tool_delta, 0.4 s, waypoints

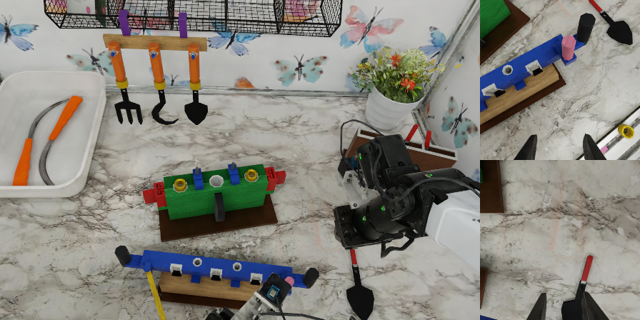R 233 595 287, -9 97 25, 98 4 19, 34. L 47 564 110, 33 80 51, 80 5 -60, 43. Camera 698, 5 80 60, 100 -6 0

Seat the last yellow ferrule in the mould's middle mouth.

R469533526491500519501 L483556476481499517501
